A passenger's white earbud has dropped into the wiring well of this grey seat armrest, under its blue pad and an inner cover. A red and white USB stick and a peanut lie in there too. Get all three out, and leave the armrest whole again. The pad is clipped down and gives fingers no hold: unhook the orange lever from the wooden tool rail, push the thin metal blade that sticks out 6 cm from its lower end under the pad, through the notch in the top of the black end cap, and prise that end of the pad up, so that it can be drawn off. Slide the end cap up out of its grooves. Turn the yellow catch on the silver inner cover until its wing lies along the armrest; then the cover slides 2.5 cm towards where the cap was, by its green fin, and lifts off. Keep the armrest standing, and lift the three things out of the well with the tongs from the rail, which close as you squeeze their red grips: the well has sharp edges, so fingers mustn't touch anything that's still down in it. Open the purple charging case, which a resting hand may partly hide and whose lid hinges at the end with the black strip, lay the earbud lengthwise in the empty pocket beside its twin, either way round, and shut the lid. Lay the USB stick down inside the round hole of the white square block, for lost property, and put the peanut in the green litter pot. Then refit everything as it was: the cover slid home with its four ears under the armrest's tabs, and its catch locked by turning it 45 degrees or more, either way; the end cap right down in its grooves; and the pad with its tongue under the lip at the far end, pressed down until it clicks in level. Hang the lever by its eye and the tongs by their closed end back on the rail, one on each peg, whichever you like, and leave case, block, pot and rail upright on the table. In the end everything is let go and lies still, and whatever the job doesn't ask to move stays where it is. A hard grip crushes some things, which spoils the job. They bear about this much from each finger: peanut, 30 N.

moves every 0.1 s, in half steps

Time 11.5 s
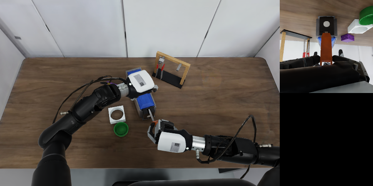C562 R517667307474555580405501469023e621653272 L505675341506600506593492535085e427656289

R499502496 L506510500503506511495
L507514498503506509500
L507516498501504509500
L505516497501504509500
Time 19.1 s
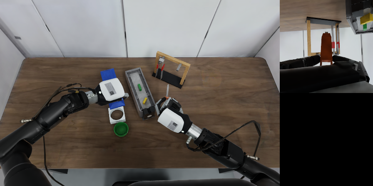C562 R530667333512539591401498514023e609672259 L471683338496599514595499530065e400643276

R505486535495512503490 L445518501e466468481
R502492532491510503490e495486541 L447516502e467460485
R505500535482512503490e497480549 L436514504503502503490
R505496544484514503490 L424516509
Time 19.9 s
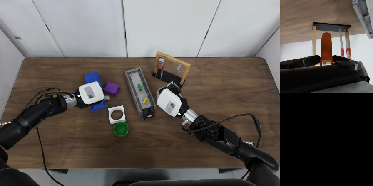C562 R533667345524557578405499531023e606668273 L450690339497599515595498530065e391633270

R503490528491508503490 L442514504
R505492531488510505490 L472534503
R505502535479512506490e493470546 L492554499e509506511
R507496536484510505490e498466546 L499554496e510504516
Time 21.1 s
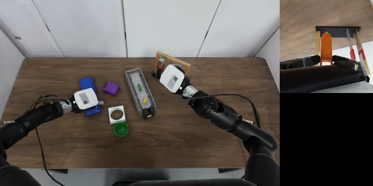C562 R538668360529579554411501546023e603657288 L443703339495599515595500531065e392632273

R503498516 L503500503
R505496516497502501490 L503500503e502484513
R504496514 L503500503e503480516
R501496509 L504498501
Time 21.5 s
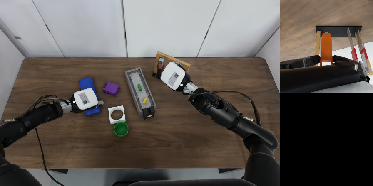C562 R539669362529580552412502547023e603656289 L443704339496599515595499531065e392630274

R499496504
R497496501 L504498501
R496496501
R496496501
R497496501
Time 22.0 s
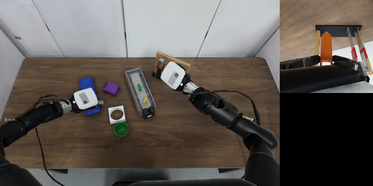C562 R539668363529580552412502547023e603656289 L442704340495599516595500531065e392630274

R498498499
hold
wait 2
R505502510
R510502520497500501490
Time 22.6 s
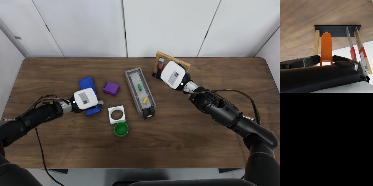C562 R539668363528581552411501546023e603655289 L442704340495599516595500531065e392629274

R518502529
R519500531
R514498521
R512500516e510480509
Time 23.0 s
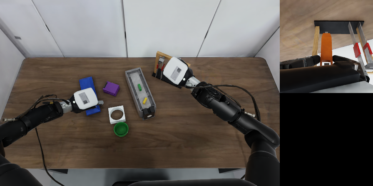C562 R541669368528581551412501547023e604653290 L442704340495599516595500531065e392629274

R510500516e510478509
R511498518
R508498515
R502506507
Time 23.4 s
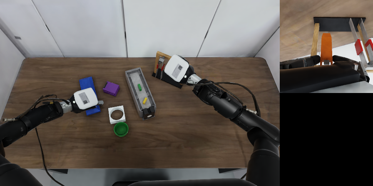C562 R543668371528581551412502547023e605651292 L442704340495599516595500531065e392629274

R499512502
R498518499
R500512500
R501510498
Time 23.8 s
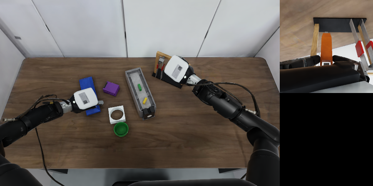C562 R543670371529581551412502547023e605651291 L442704340495599516595500531065e392629274

R503506499
R503504499
R503504499
R503504499
R503504499
R501504498
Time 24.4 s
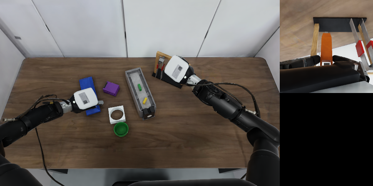C562 R543670371529581552412501547023e605651291 L442704340495599516595500531065e392629274

hold
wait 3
R500502500500498500532 L500500500500500500530
R500502500500498500532 L500500500500500500530
R500502500500500500517 L500500500500500500517
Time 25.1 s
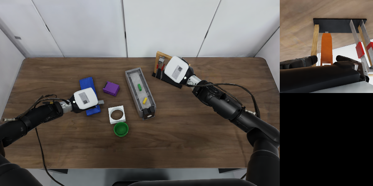C562 R543671371528581551412501547040e605652291 L443703340495599516595500531081e392629274

R499498502500500500505 L500502500500500500506
R499496502
R499496502
R501496503
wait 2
R487494475 L501472503
R476490450 L501444504
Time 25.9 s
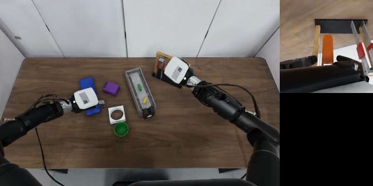C562 R542670368529581551412502547041e605652291 L443701339496599515595499531082e391628274

R462492435496492501506 L508432513505490504500
R456500433487484502506 L518430523510480508500
R456506440480476504507 L534448524512474508496
R464506448479472501506 L547464524511472510500
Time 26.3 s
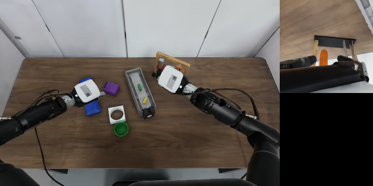C562 R534671356522587544407505536045e606652290 L446691344486597520588503547082e390624275

R471504459479474501507 L551476523511472510500
R472502464479476501506 L558480523512472508500
R471504461479474501507e513448523 L558484523512472508494
R472506462479474501506e513442525 L560490522510474508494e555586526
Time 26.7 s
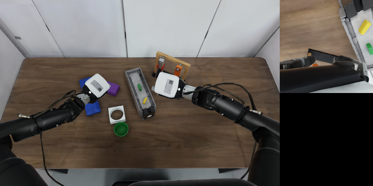C562 R527673346512594531402507516050e607646293 L453687351472593525575505566081e397631281

R476506465479474500509 L560496522510472508495e570622510
R472506464479474500508 L557508519508466502500
R467508460479474501508 L558524515504468501500
R465508459479474501506e488454530 L562524516505470504500
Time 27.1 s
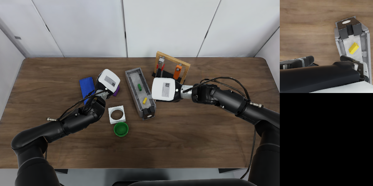C562 R522675338506598517400507497056e607639297 L461686357459587526559504581077e413650284

R463508459478474503507e485448533 L558522521507468504492e620588512
R470508463479474500506 L561526520507468504492e626578507
R485506482488484498505 L544526506500482500500
R483506482489486501508 L535536503498490499500
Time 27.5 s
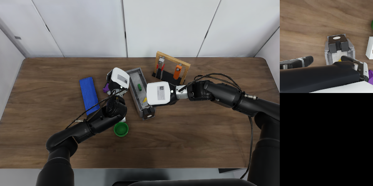C562 R516676332503600505402504482060e604632302 L469688361452584523544500590069e432662285

R479504474485484501508e482440530 L513534511503488503500e558540483
R483506475487484500505e477430532 L510536509503486503500e562544476
R492504491494490498500 L515532499498492499500
R495508496497494497505 L510522495
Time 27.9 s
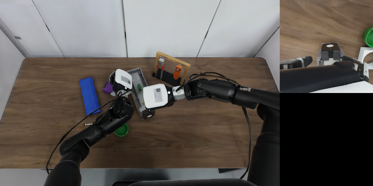C562 R514678328502600498404502473063e601624307 L471693363450584522537498593068e440668283

R492512498496496499505 L503506499e521520481
R490514492494494500500e481476515 Le522524478
R492514493494494500500e480472517 L499508496
R495512496496494499500 L502508494
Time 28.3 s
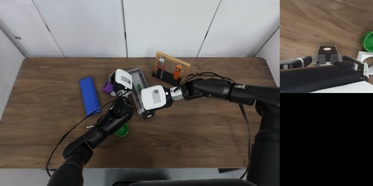C562 R512680326502600494405500469064e598620309 L471693363449583522537498593068e443671280

R494512498
R494508498498498499500 Le529524476
R496504499e487480508 Le529524476
Re489480507 L504508495
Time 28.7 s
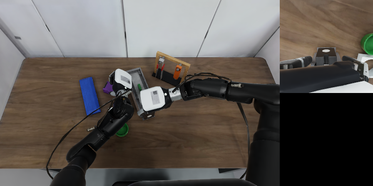C562 R511682326503600493405500468064e596619310 L470693363449583521536498593068e445673278

hold
hold
L497498501
hold
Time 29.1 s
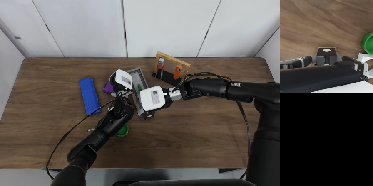C562 R511682326503600493405501468064e595618310 L471694363449583521537499593068e446673277

L497498501
hold
hold
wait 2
R500514500498498499494
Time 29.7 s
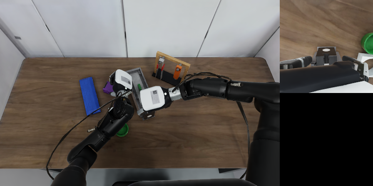C562 R511682326503600493405500468064e595618310 L471694363449583521537499593068e446673277

R500526500498498499494
R503534499500498500489
R504540493498496499490e482498509
R503528497e477482512
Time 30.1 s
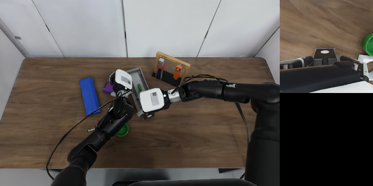C562 R511687326502600492406499467057e593619311 L471694363449583521537499593068e446673277

R503512505
R499498510
R498498508
R499502504500500500460e485478508
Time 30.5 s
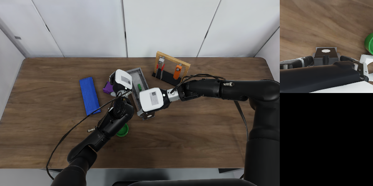C562 R511688328502600492406499467053e590617312 L471694363449583521537499593068e446673277

R500502500500500500460e487478506
R502502501503498499460
R502502501501500498460
R501500498501500498460
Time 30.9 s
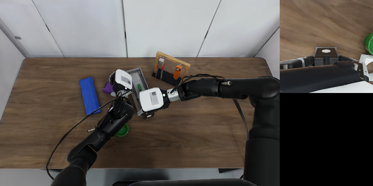C562 R510688328502600492406499467049e589614313 L471694363449583521537499593068e446673277

R501474498
R501450498
R500430500
R499424502e501426498
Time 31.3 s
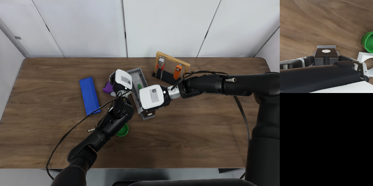C562 R511680327504600492405501468049e590608313 L471694363449583521537499593068e446673277

R499422502e497420497
R502424501
R508440502513500504490
R511454506525502506490
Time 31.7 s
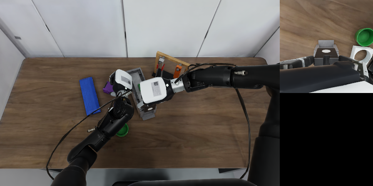C562 R511668328501600498405500468049e591597312 L471694363449583521537499593068e446673277

R514476502531504508490e533474481
R515488499532504510490e533488483
R516494495532502510490
R519498494530504512490
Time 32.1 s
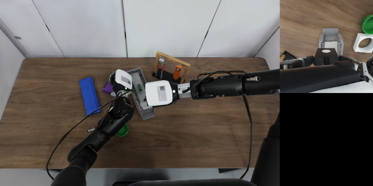C562 R514665330495597523404502471049e598595308 L471694363449583521537499593068e446673277

R520502496530506512490
R524506497530508510490
R528508499529510507490
R530510497529510509490e554566471
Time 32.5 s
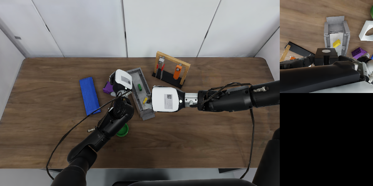C562 R518665331491588547403503475049e605600305 L471694363449583521537499593068e446673277

R545520504521516507490e563576462
R562530510511526506490
R561534513491524501490
R549532510473518500490e535526469
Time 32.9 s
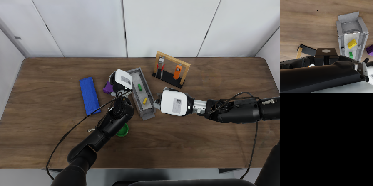C562 R528670333496587549401502489049e614609299 L471694363449583521537499593068e446673277

R534520513467512498490e526516477
R527512515468512500490
R519512512468508500490
R516512509466504500490
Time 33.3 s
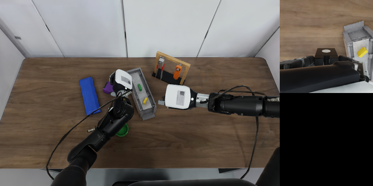C562 R533675334500597525400501496049e616610297 L471694363449583521537499593068e446673277

R513510513468504500490
R510508514468504500490
R509510511468504500490
R511512512468504500490
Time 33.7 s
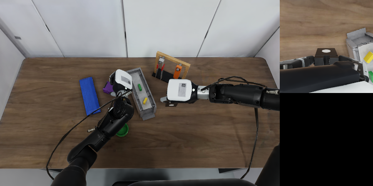C562 R536677336500600500400500500049e614609299 L471694363449583521537499593068e446673277

R509526511479502500490
R506534508492500499490
R502536501
R502534494494500500490
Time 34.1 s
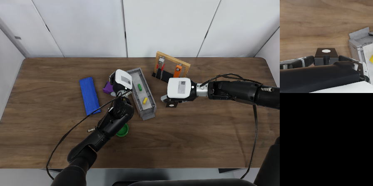C562 R537682338500600494400500501049e612611301 L471694363449583521537499593068e446673277

R502526494e489502509
R501520496e489496509
R501516498
R499512502
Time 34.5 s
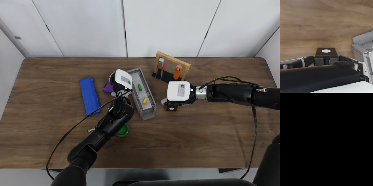C562 R537687337500600492400500501049e610612302 L471694363449583521537499593068e446673277

R499512502
R500510500
R501512498e491494508
R499510497e489492509
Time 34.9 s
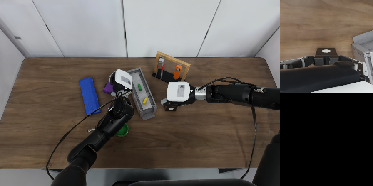C562 R537688337499600492400499501049e609613303 L471694363449583521537499593068e446673277

R501506498
R501504498
R501504498
R501504498
R501504498
R501504498
hold
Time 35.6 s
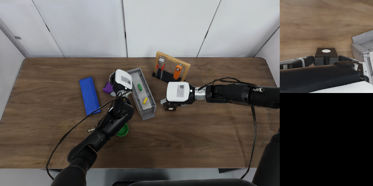C562 R537688337499600493400499501049e608612303 L471694363449583521537499593068e446674277

R501502498501500498530 L497512501500500500495
R501502498501500498530 L497522501500500500495
R503502499501500498517 L496532499498500499494
R500498500500498500506 L495534496e527524469
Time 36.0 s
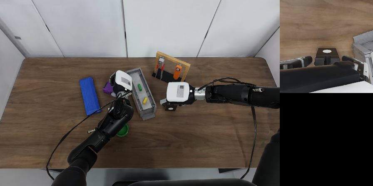C562 R537689337500600493400500501064e608611303 L470696364448583523538498592061e447675276

R500472500e499470502 L497524497e533524469
R503446499e505450497 L502522492
R482430505506508500494 L502512494497500497460
R462428513513516498493 L498504499500500500460
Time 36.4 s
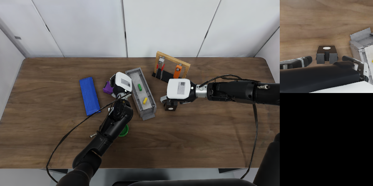C562 R536681338501600494400502506064e608605304 L470699363450583522538499593051e451677272

R469454505511508499500 L498502499500500500460e516508490
R452470499513508500490 L498494499494500487460e511504493
R437484505518518495490 L498488499488500473460
R449492494511510497500 L497488501492500480490
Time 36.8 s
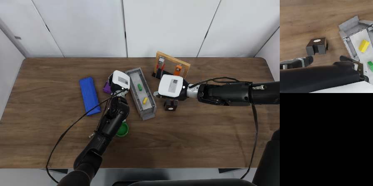C562 R527676339504600504401503516056e605605306 L470697363458589518538499593051e451677272

R442492492513510500490e470530520 L493486502494500481490
R439496506518522497490e486614506 L491482501490500474490
R423508504520526498487 L486480504487498468490
R415524491513526504490 L479478506487498468490
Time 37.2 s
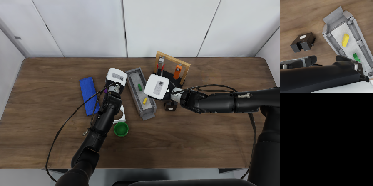C562 R516675343511597521404505529037e599624307 L470695363477597511538498592051e449676274

R427546493511528506487 L479478506486498470490
R437562488504524506490e419666457 L479480506488498471490
R463548490499514504500e447604464 L481488506493498483490
R487528489495506503500 L479488506493498483490
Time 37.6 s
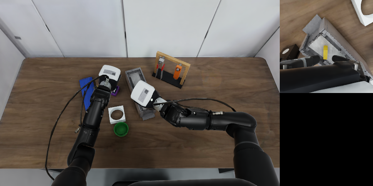C562 R505683341512596524409501540024e587652301 L468692364495600504538498593051e445674277

R502508501 L482488505488498473490
R503500503e495528482 L479486508487498468490
R503498503e493534477 L476486509487498468490
L475486511487498468490
